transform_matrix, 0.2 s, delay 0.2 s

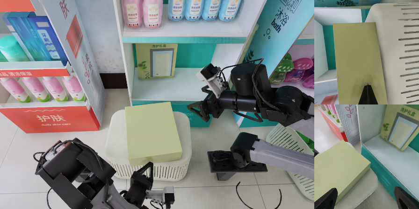R 135 -150 238, 52 64 -57, 78 -63 0, 91. L -30 9 64, 90 -39 -21, -19 10 -98, 0. Camera -245 -2 724, 59 -2 -81, -2 -100 2
right matrix: 0.361 0.776 0.518 0.135 0.440 -0.631 0.639 -0.150 0.822 -0.002 -0.569 0.238; gripper: 0.091
left matrix: -0.405 -0.187 0.895 -0.030 -0.914 0.100 -0.393 0.009 -0.016 -0.977 -0.211 0.064; gripper: 0.000

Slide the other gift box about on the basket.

right matrix: 0.367 0.775 0.514 0.135 0.441 -0.632 0.638 -0.149 0.819 -0.007 -0.574 0.236; gripper: 0.092
left matrix: -0.418 -0.180 0.891 -0.026 -0.909 0.089 -0.408 0.008 -0.006 -0.980 -0.200 0.078
